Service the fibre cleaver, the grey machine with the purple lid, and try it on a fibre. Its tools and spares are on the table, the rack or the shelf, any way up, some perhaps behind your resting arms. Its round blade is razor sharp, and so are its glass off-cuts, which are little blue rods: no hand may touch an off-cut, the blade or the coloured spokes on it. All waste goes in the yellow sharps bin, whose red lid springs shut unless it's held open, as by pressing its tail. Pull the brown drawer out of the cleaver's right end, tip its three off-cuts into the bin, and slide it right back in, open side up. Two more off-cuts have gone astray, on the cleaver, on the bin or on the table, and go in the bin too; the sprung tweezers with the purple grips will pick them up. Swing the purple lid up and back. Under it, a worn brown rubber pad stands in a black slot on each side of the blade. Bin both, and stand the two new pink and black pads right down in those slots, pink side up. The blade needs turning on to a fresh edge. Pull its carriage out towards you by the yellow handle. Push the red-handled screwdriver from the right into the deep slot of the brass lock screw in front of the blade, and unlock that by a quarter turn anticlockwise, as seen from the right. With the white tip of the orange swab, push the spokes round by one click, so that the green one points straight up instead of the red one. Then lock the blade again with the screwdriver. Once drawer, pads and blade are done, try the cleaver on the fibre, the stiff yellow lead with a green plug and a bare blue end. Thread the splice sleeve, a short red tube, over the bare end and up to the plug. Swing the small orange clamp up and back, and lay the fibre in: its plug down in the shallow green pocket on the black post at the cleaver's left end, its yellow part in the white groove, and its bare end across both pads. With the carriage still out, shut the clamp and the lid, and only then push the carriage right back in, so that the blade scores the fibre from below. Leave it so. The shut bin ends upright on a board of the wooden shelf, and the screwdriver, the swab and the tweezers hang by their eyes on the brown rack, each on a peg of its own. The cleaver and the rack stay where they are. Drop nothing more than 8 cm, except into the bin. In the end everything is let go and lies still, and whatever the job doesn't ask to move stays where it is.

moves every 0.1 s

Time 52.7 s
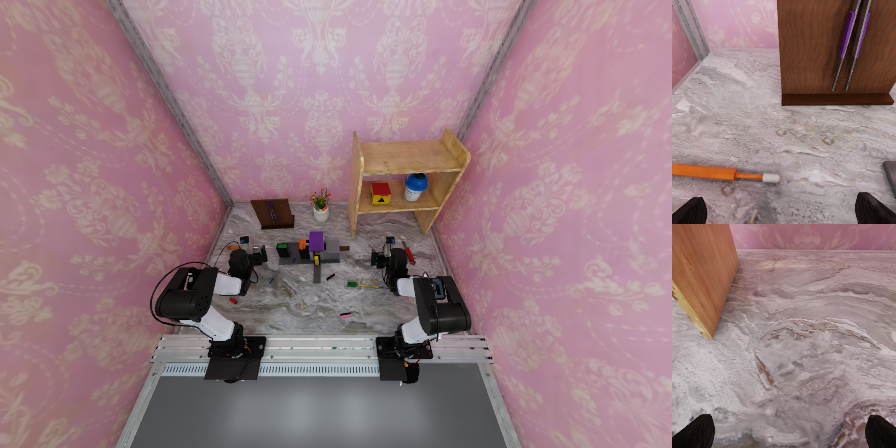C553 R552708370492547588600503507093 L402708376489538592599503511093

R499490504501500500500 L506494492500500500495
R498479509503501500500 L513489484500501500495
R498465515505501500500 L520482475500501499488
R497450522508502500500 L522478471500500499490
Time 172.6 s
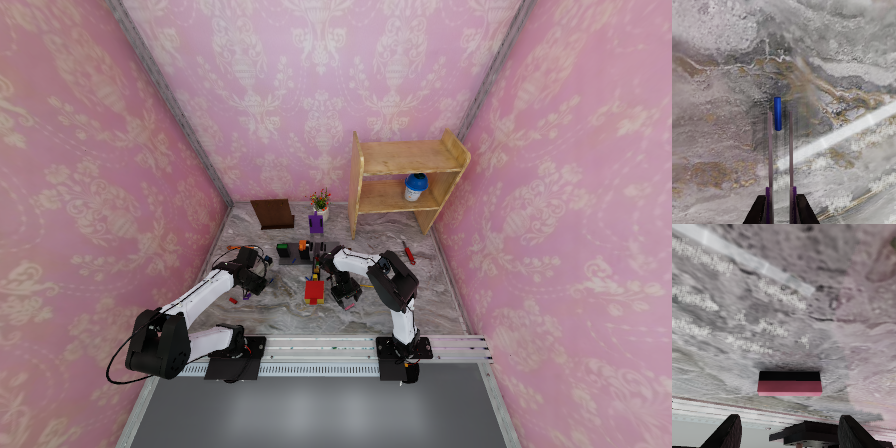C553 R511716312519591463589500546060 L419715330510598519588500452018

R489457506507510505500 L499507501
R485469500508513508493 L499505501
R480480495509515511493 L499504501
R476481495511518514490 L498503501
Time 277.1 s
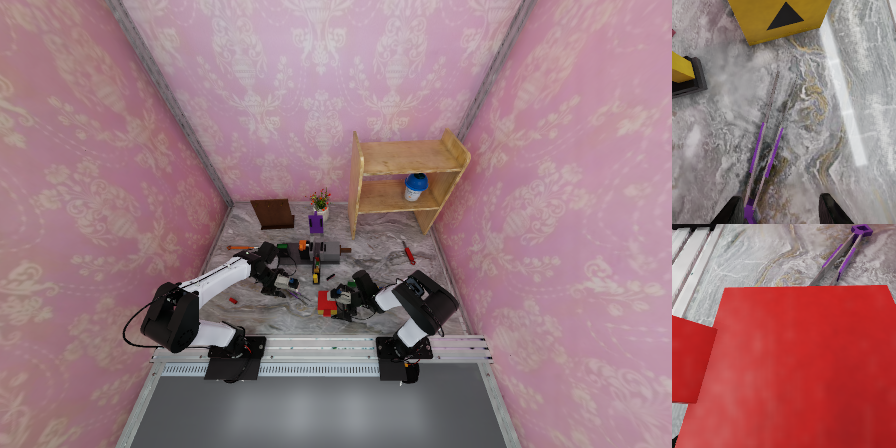C553 R493723312418556497499504600090 L446710323543590491479501402048

R497500507503502501500 L481500501501472502500
R498501506 L481500501501471502500
R500502504 L480500501500470501500
R500503503 L480499501500470501500
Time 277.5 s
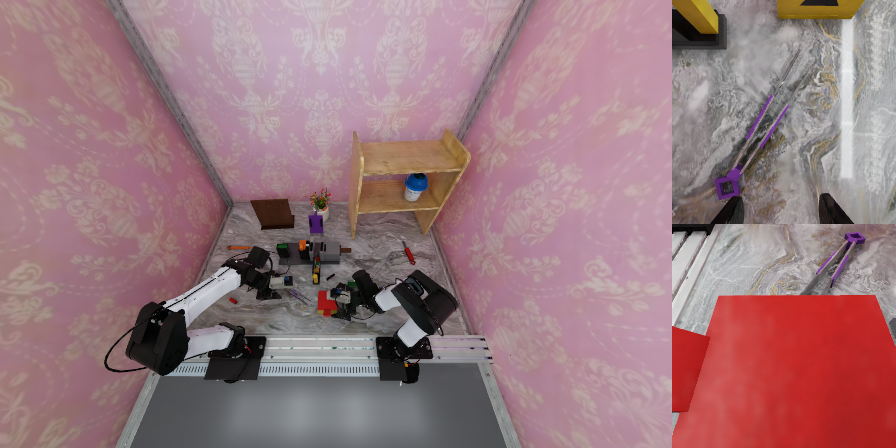C553 R493722313417556499500502600090 L441710322543590503506500400048

R500503503 L480500501499470500500
R500502502 L480500501499470500500
L480501500499470500500
L480500500498470500500
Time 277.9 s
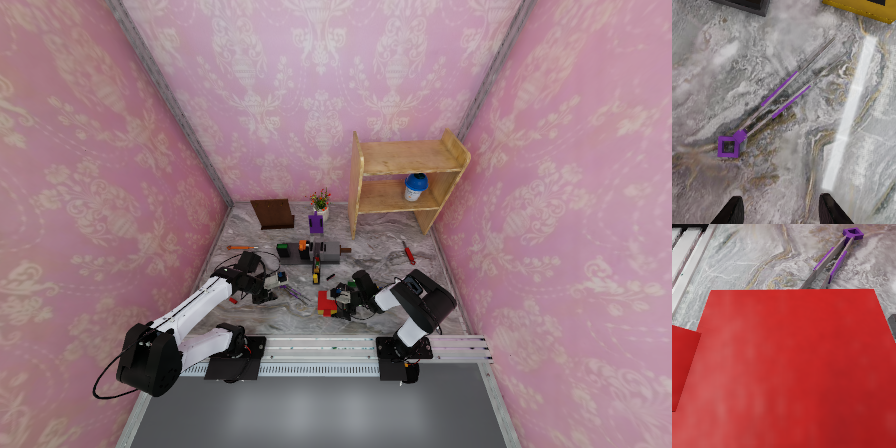C553 R493723313417556500501501600090 L435709322540591513533499406048

L479500500498469499496
L479501500497469498500
L478502498496470498500
L479502497495470498500
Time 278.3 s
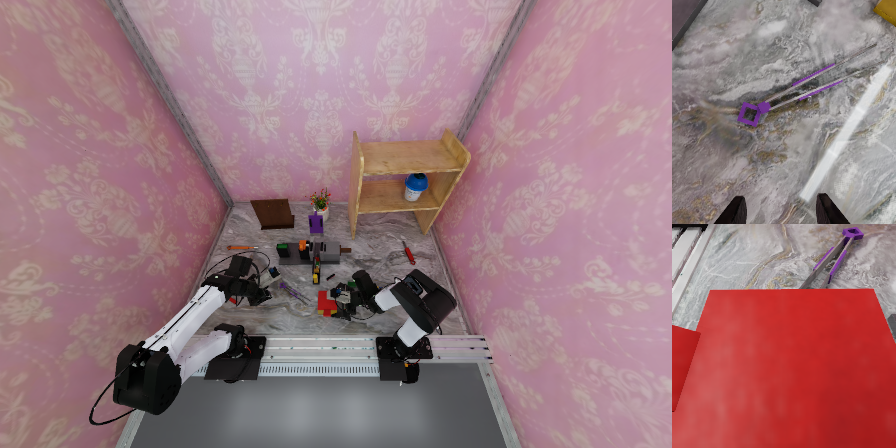C553 R493723313417556500501501600090 L429708322537590523559496419044

L479502496495471498500
L479503495495471498500
L479503495494471498500
L479503495494470498500
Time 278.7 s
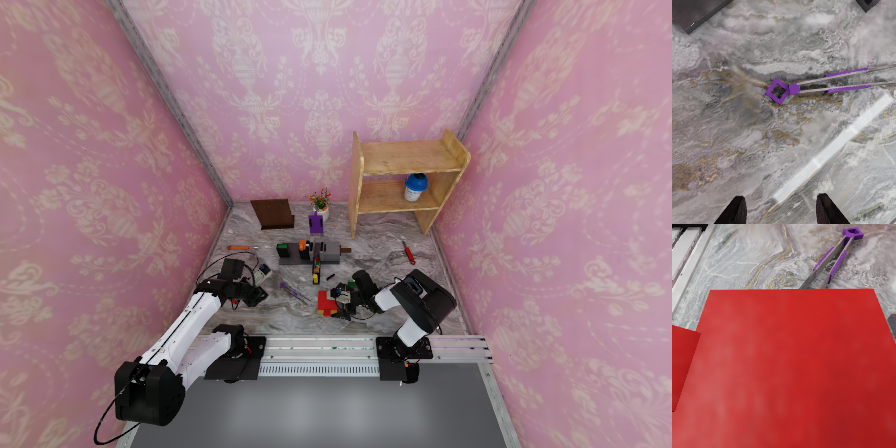C553 R493723313417556500501501600090 L424708321533590528579491439044

L479503495494470498500
L479503495494470498500
L479503495493471498500
L479504495493471498500
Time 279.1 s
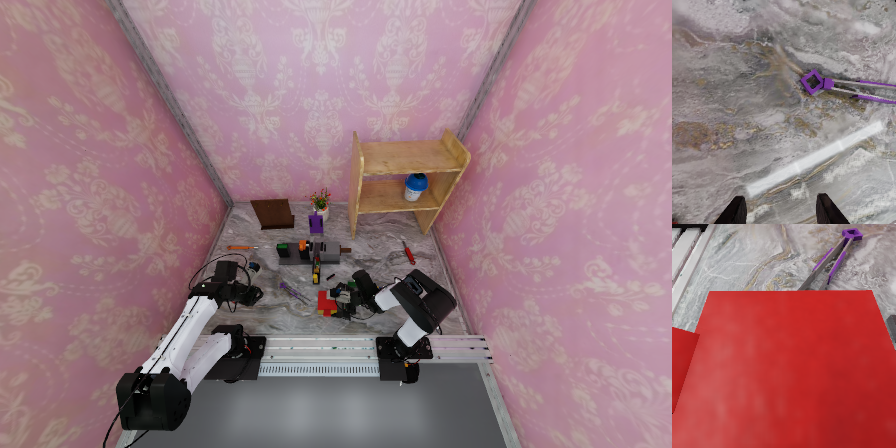C553 R493723314417556500501501600090 L418708320527591531592485464044

L478503495493471498500
L479501495494471499500
L479500496494471499500
L479499497495471500500
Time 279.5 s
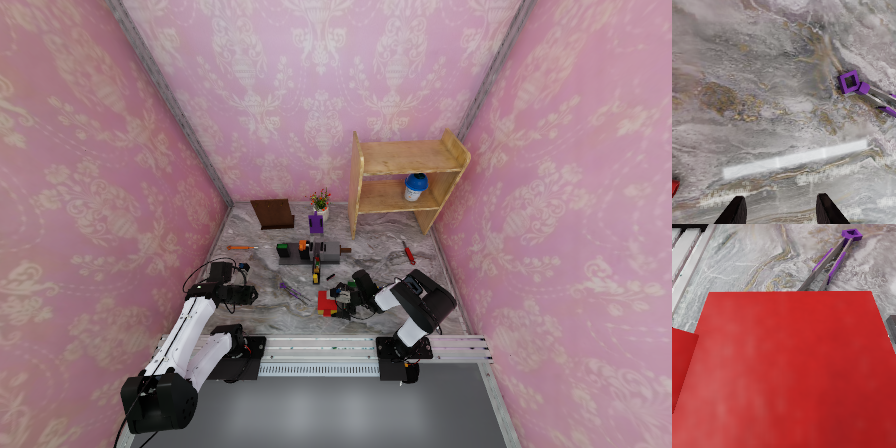C553 R493723314417556500501501600090 L413709318521593529598481492044

L478498498495470500495
L477496499495471501495
L477495500496470501500
L477494500496471502500
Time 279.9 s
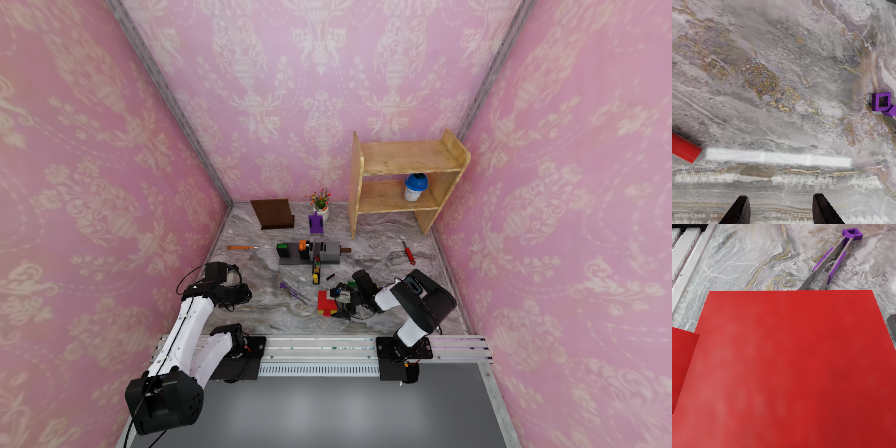C553 R493723314417556500501501600090 L407708317513595528596480521040

L477496499495471503500
L477496499494470503500
L476496499495470504500
L475495498495470504500
